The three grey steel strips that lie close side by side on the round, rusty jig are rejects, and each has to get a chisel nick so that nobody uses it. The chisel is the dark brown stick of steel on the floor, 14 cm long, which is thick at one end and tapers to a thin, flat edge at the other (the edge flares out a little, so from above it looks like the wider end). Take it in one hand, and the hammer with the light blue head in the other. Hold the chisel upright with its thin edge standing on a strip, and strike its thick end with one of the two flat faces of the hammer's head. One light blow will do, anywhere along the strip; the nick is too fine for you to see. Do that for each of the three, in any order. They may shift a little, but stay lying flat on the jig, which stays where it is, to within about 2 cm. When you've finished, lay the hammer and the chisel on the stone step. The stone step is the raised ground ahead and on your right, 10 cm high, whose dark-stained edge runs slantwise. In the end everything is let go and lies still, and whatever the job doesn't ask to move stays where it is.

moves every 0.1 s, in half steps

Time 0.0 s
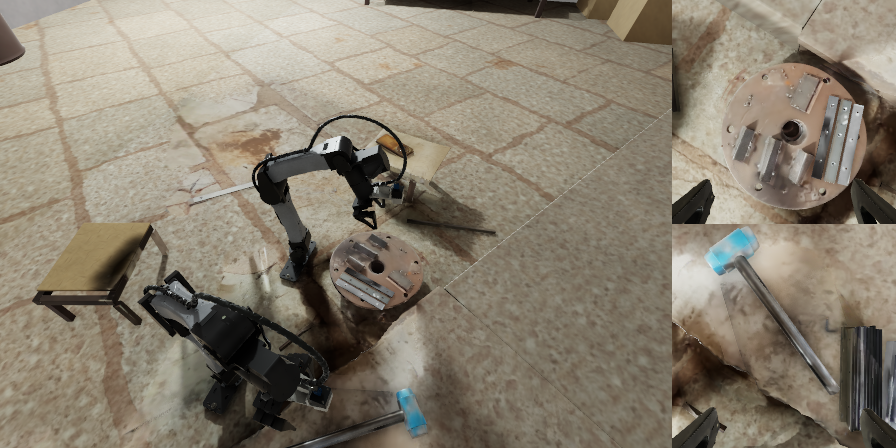C548 R485684294545588483464501407093 L536683423547587483466500406093

R508502500500498500467 L489506488502506499460
R515506500500496500467 L475510478504512501460
R526510497500494500483 L456518460506520500471
R536512497500492500500 L444520451508524500492
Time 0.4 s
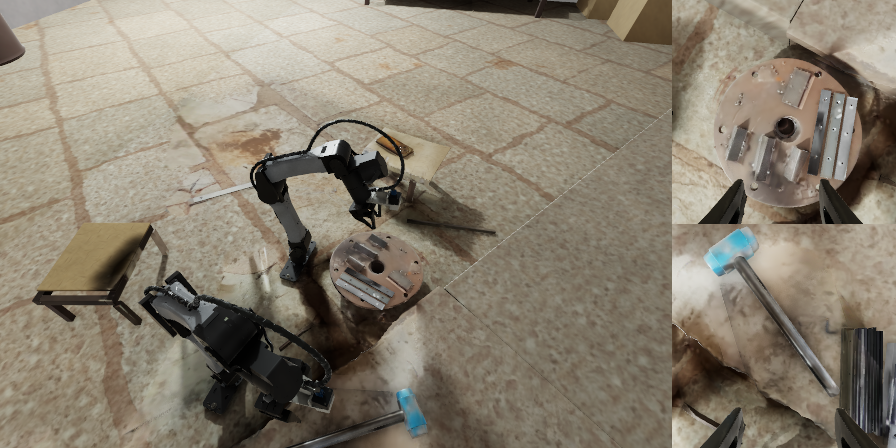C548 R486685293545588484464501407060 L532685418545588481458502409049

R543514499500490500500 L437522448508526500500
R546512500499490498500 L437524450510526499500
R546510500497488497500 L442526451511526501500
R546508500497488497500 L442530451513526501500
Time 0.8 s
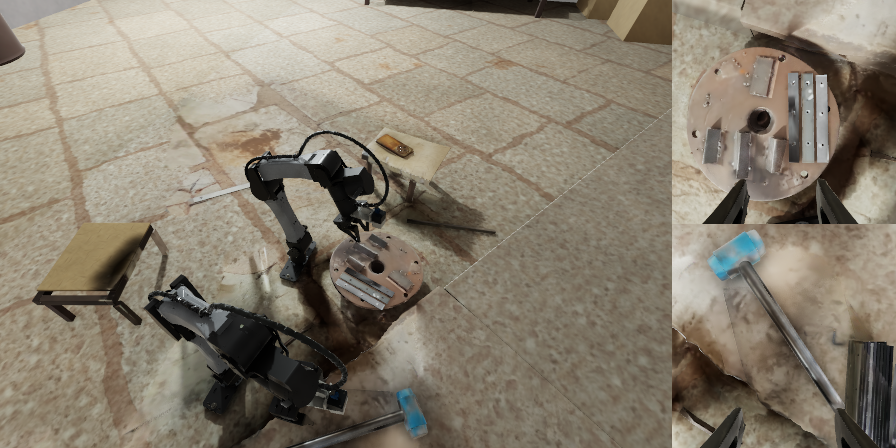C548 R492687293545588486468501405060 L521689408540589477442505419047

R546510500497488497500 L444530453513524501500
R546512500499488498500 L442532453513524501500
R546512500499488496500 L445530457512524499500
R546510502499486496500 L445530457512524499500
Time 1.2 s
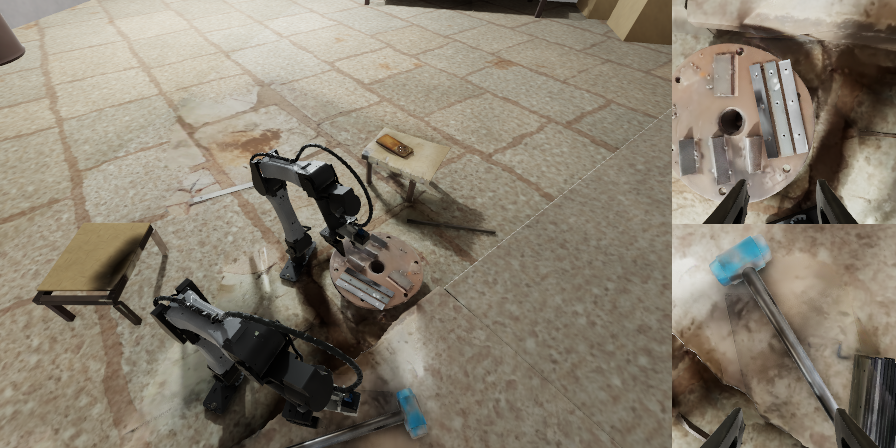C548 R498690292545589487472500404060 L511694398534591475428509431047

R549508504499486496500 L447532456512526499500
R549510504499484496500 L447532456512526499500
R549508504498484494500 L449536456512528499500
R549504504498484492500 L449538456513530501500
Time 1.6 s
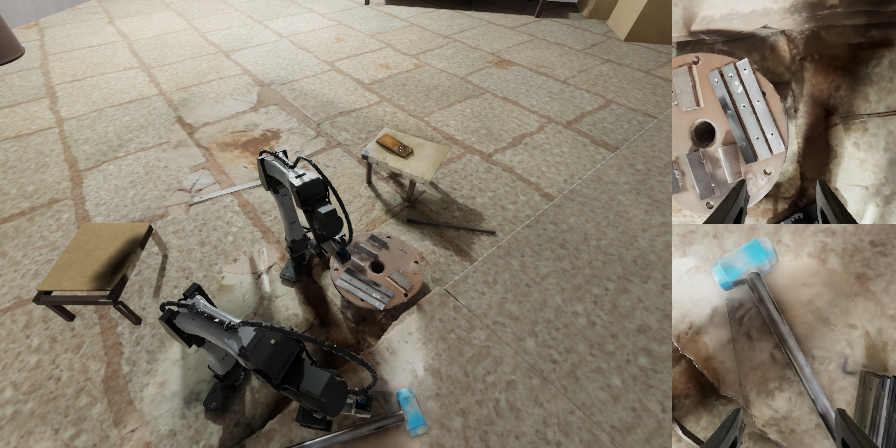C548 R503694292544589490477500403060 L501699389529592474416512447047

R549502506498484492500 L451540455515532500500
R551504505500482494500 L452544453515532500500
R551506505500482494500 L450544451516536500500
R551504505500482492500 L450546453516538500500
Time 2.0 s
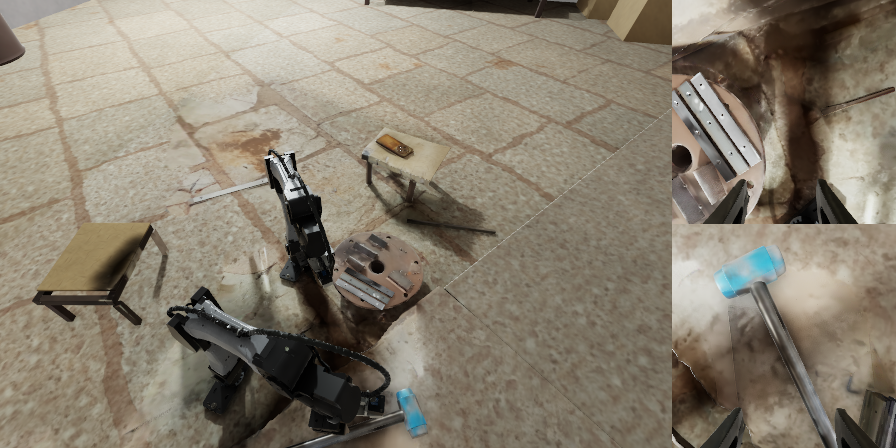C548 R509697291545589492483500402060 L492706381522594475407513466047

R550504508500482492500 L452548453516540500500
R550504508500480492500 L451550455516544500500
R552506507498480492500 L451552455518548499500
R550508508498480492500 L451554455519552501500
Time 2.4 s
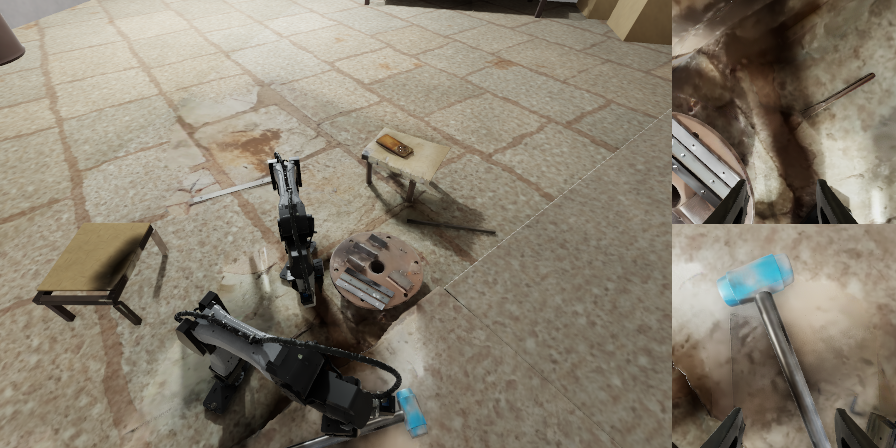C548 R514701291545589495489500401060 L484713372517596478402515489047

R550508508500480492500 L452556459519554501500
R548508508500480492500 L453556463518554504500
R547510506500478492500 L454554467518556504500
R548510508500478494500 L457554470518556504500
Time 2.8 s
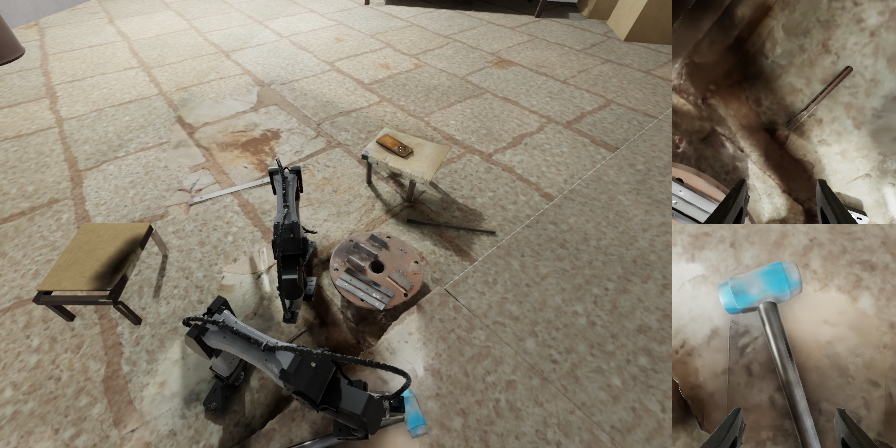C548 R519705291546589499496500400060 L478721365512598482402514515047

R546512509500476494500 L458556474519558503500
R546512509500476492500 L461558477519558503500
R540516510500474492500 L464558482520558505500
R540518510500474494500 L467558484520558505500
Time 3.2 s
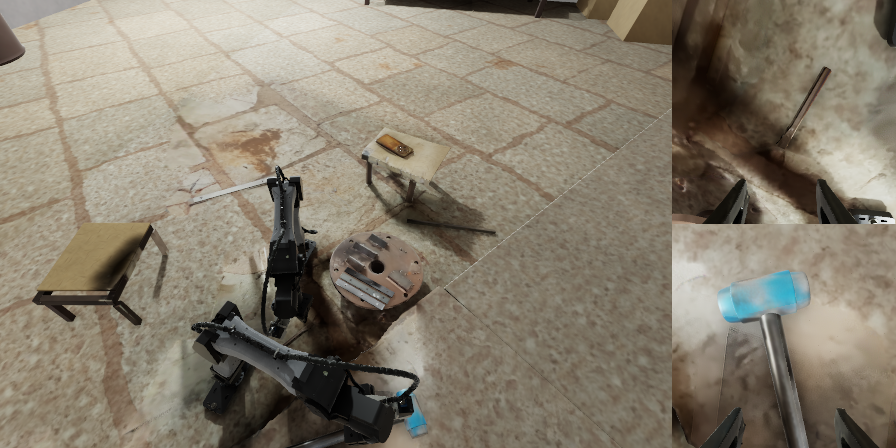C548 R524708291546589503505500400060 L473729360507599488409511541047

R536524511500474494500 L470556489520560505500
R534528512501474496500 L471556491520560505500
R526516512500478494500 L477538498514544507500
R522518513503478495500 L482534501514542505500
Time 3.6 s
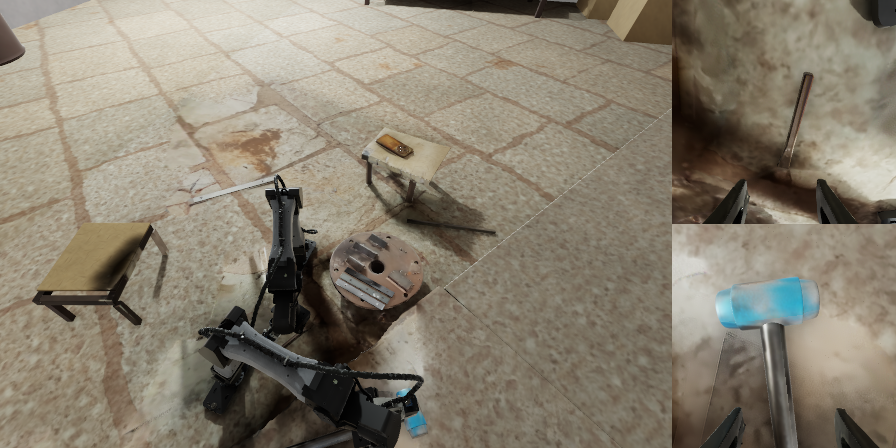C548 R527712291547588506515499401060 L470737357504600494421507561047

R518520512503480495500 L483530505514538505500
R516526512503480497500 L483534507516538504500
R511524512504484499500 L486530508514530505500
R507522511504488501500 L487524507512522505500
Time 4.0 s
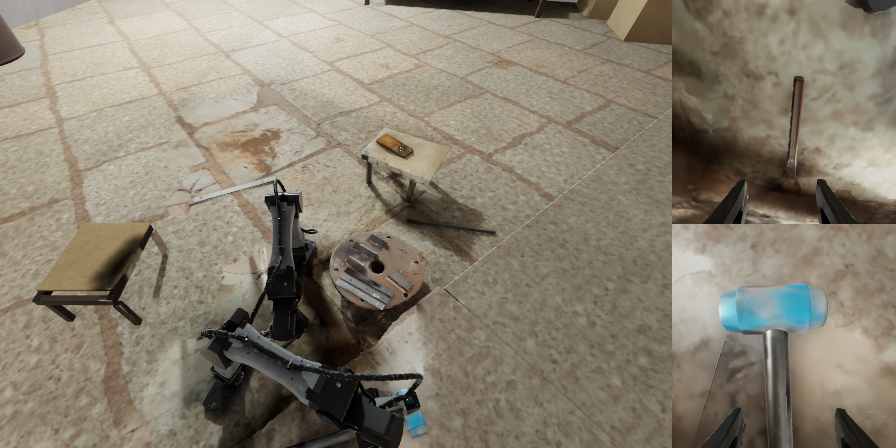C548 R529714291547588509521498402060 L470741356503600497431504572047

R504520509506492500500 L488520509510516506500
R504520509506494500500 L488524511510512506500
R503522510506494500500 L489526513509510504500
R504522509506496500500 L488530516509508504500
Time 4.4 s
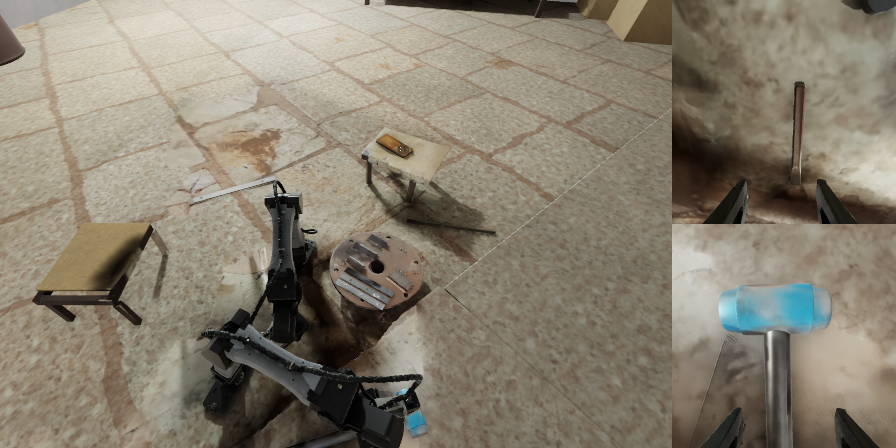C548 R529715291547588509523498403060 L469742355502600496434505575047

R504520509506496500500 L488528518511506503500
R504514507504496501500 L488522518511506503500
R504512507504496501500 L490516517511506503500
R502512508504496501500 L491514519511506503500
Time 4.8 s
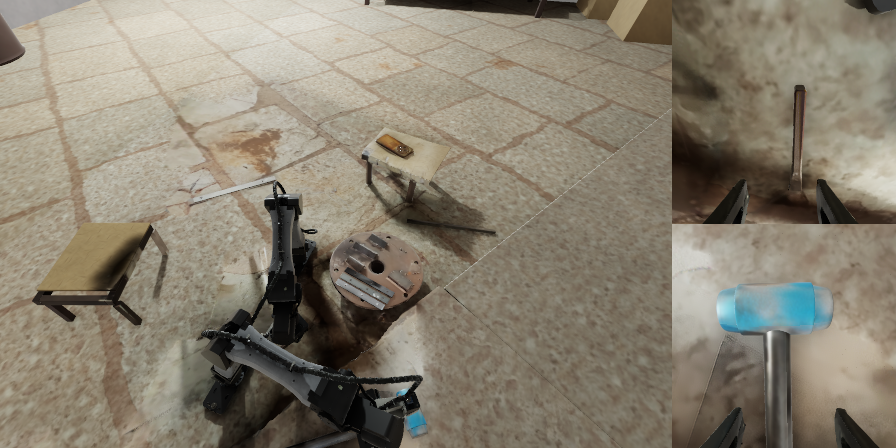C548 R529716291547588509523498403060 L469744355502600496434505575047

R502512508504496501500 L491512521511506503500
R502512508506496500500 L491514521511506503500
R502510508504496501500 L491512519511504503500
R502508506 L492508519509502504500
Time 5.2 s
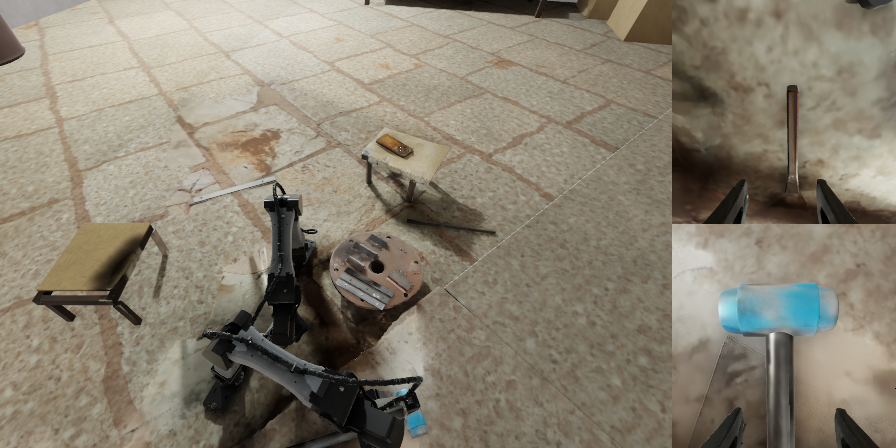C548 R529717292547587511524499403060 L468745356501600499436502576047

R499504504 L495504514505502503500
L498500509
L501498504
L502494499
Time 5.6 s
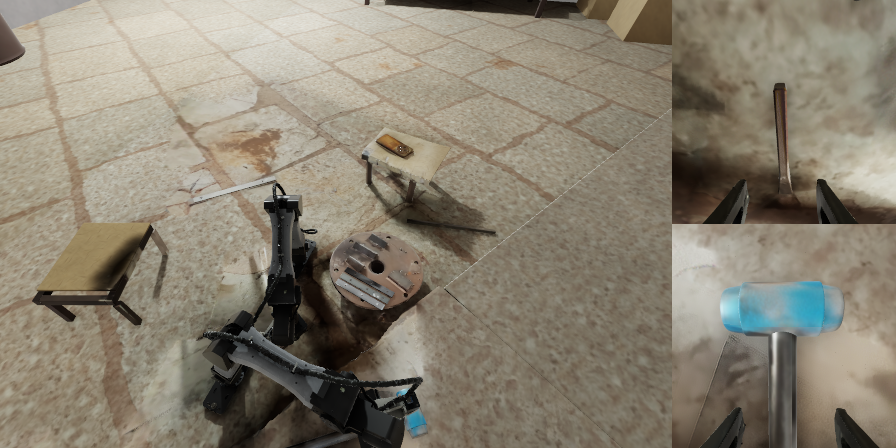C548 R529718292547588512525500403060 L468746358500600501436499577047

L501494498
L501494498
L501494496
L501494496
L501494496
L501494498
L501494498
L501494496
L501496496
L501496498
L501496498
L499496498
L499498498
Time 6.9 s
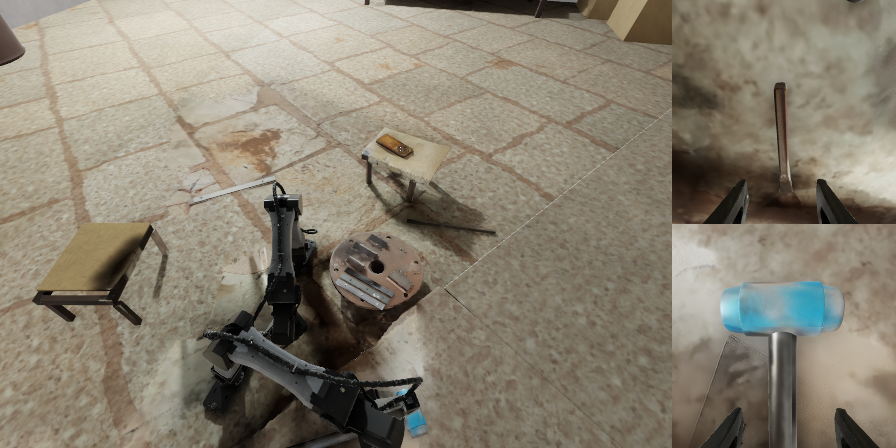C548 R529718292547588512525500403060 L468746358500600500436500577047

hold
hold
R498518501 L499520498500496500500
R496536501 L499536496
R496532501 L499538498502494499500
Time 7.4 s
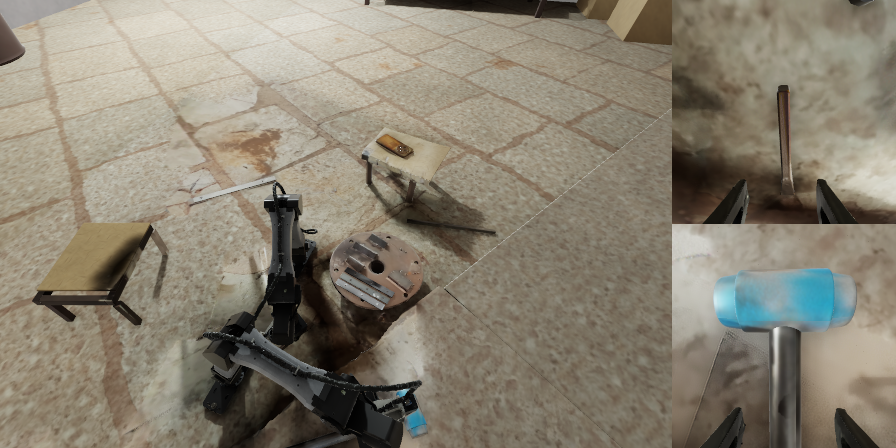C548 R528723293545588513525502403060 L468746357500600499436501577047

R501522498 L500548500504494499500
R509512496496500493500 L500552500504494499500
R507516496498500492500 L499558504506496500500
R503512497 L500552506506496500500
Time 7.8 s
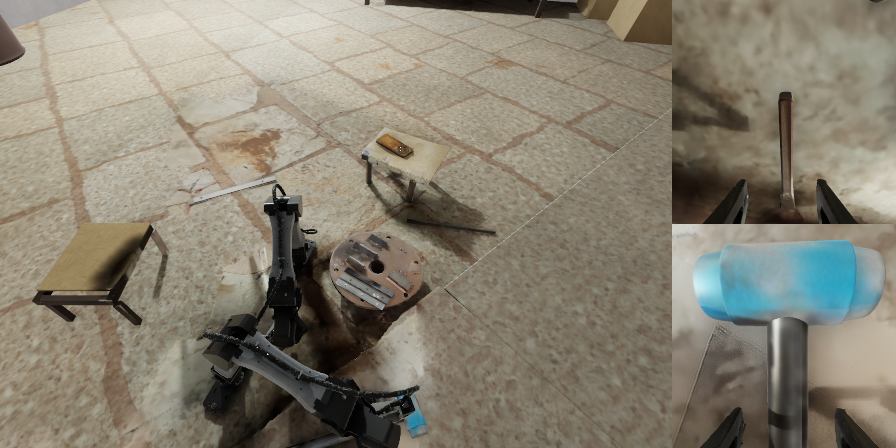C548 R528728293544589514525502403060 L468750357500600499435501576047

R505506497498498494500 L499546504
R508500498497498495500 L499542502
R506502500498498494500 L499544504
R504506501 L500544506506498500500
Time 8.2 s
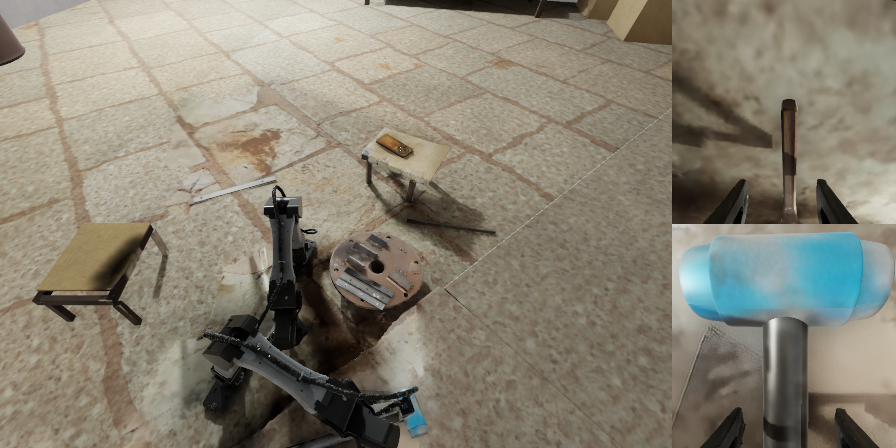C548 R528730293545588513525501403060 L468753356500600498435502576047

R502508501499500496490 L498542509506498500489
R504506501499500496490 L498540509506498500489
R504500501499500496494 L500536508506498500494
R504494499 L498532509506498500500
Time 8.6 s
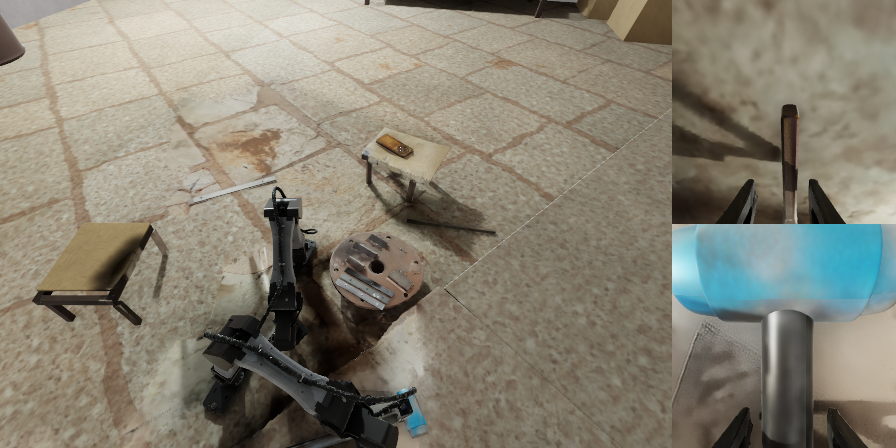C548 R528732293545588513525501403051 L468755356500600498435502576037

R504492499 L498530509506498500500
R504492499 L499528511506498500500
R502492499 L499528511508498500500
R502494499 L499528511508498500500
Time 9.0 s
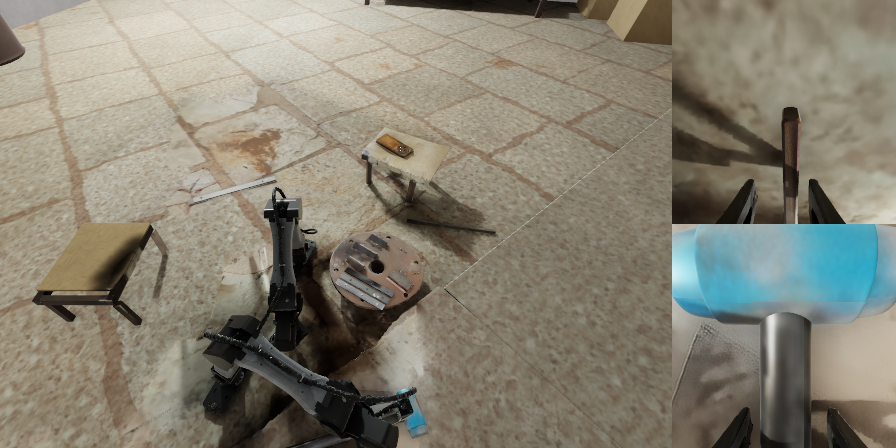C548 R528732293546588513525501403050 L468756356500600498435501576037

R502494499 L499524511506498500500
R502494499 L500514506
R501494502
R501494502
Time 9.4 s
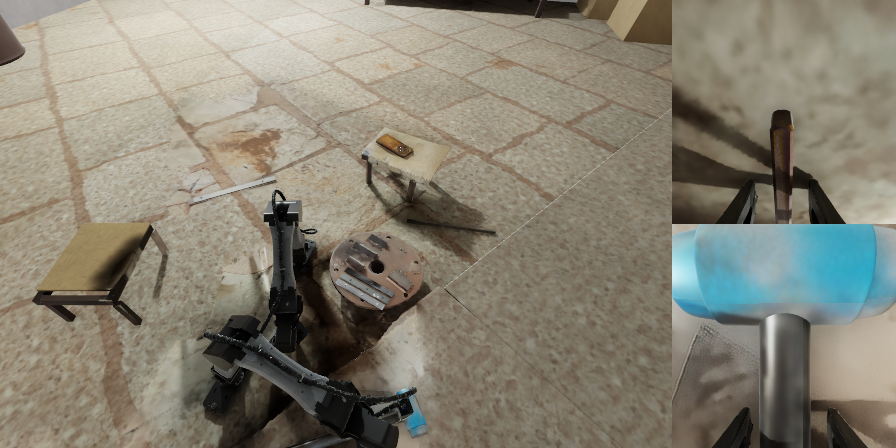C548 R529732293546588513525501403050 L468759358500600501434499575037

R500494500
R500494500
R500494500
R500496500
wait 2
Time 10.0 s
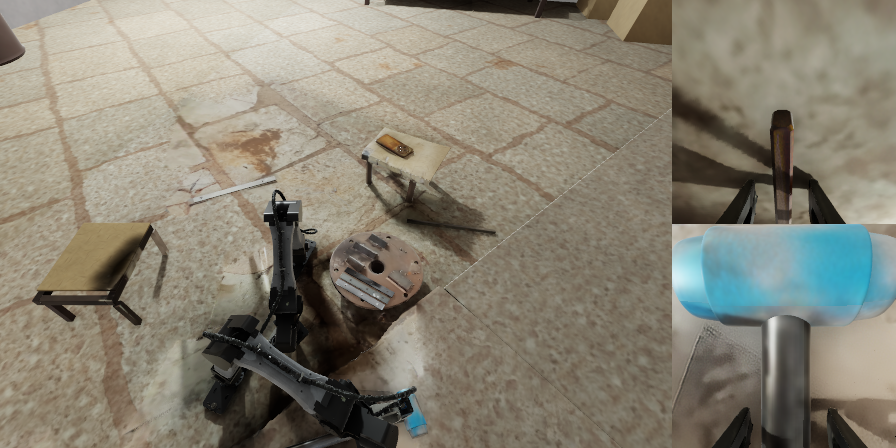C548 R529731293547588513525501403050 L468759358500600501434499575037

hold
R500500500500500500460 L499500498500500500464
R500500500500500500460 L499500498500500500464
R500500500500500500469 L499500498500500500484
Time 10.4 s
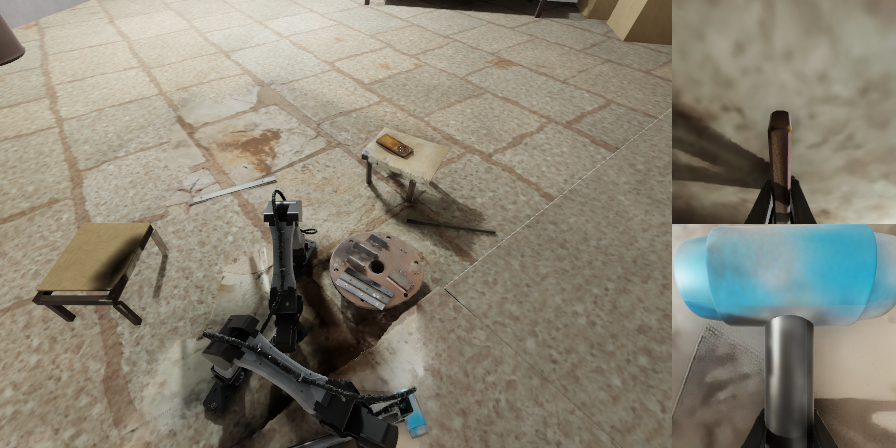C548 R529731293547587513526501403026 L468759358500600501434500575013

R501500498498500501475 L499500498500500500488
R501500498498500501475 L499500498500500500488
R501500498498500501475 L499500498500500500488
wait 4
R501478502 L502472499
R500456506 L502446499
R497430521506500500490 L511404503494496500490
